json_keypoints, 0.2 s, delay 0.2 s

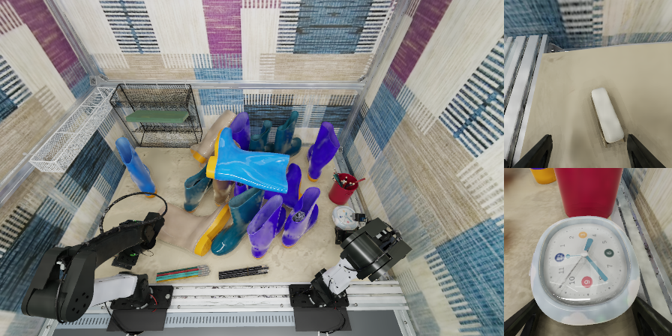R 240 -483 13, 83 -3 -56, -4 -100 -1, 92. L 133 418 49, -2 77 -64, 100 -1 -4, 71. Camera -133 -68 868, 64 -1 -77, -1 -100 1
{"right": {"points": [140.7, -479.6, 79.6, 242.3, -426.9, 13.1, 238.2, -538.9, 12.3]}, "left": {"points": [134.6, 325.5, 125.6, 177.9, 417.4, 47.2, 87.4, 418.3, 50.7]}}

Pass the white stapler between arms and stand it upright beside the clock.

{"right": {"points": [129.0, -479.3, 93.2, 230.8, -424.4, 28.3, 228.6, -537.0, 27.4]}, "left": {"points": [142.0, 336.0, 107.5, 190.3, 423.0, 26.8, 100.8, 426.6, 26.8]}}
